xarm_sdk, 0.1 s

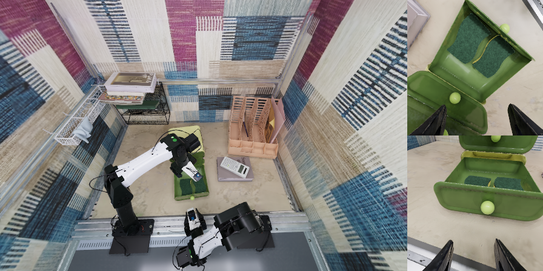R 51 5 52, 90 27 -34, 30 -96 1, 46. L 226 30 189, 3 -7 -100, -70 71 -7, 75. Camera -123 -54 893, 63 -2 -77, -3 -100 0
right.set_servo_cartesian([50.8, 4.6, 52.3, 178.0, -70.1, 19.1])
right.set_gripper_position(430)
left.set_servo_cartesian([225.6, 29.9, 189.5, -175.8, -1.6, -135.9])
left.set_gripper_position(701)

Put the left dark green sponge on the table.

right.set_servo_cartesian([50.8, 4.6, 52.5, 178.1, -70.1, 19.0])
right.set_gripper_position(428)
left.set_servo_cartesian([221.0, 27.4, 170.5, -173.9, 0.1, -149.5])
left.set_gripper_position(725)
